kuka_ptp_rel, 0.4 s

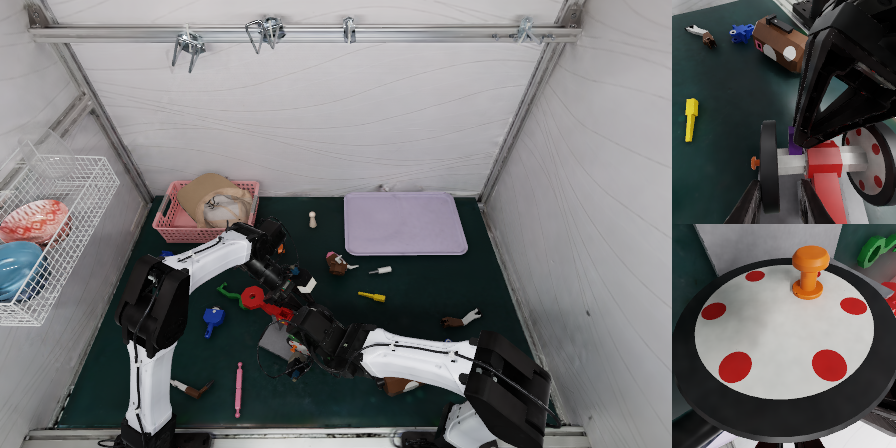R joints 66 85 49 -19 31 -92, 242 -27 114, 67 21 -71, 39 72 57, 10. L joints -26 120 91 -62 54 94, 284 6 117, -39 -72 -58, -88 47 1, 26. Camera -125 -61 900, 65 -1 -76, -1 -100 0

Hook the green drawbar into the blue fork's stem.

R: PTP_REL {A1 -0.03, A2 0.18, A3 0.36, A4 -0.87, A5 -0.08, A6 -0.04}
R: GRIP(0.0)
L: PTP_REL {A1 2.30, A2 -1.92, A3 5.95, A4 -9.88, A5 -4.08, A6 -6.75}
L: GRIP(30.0)
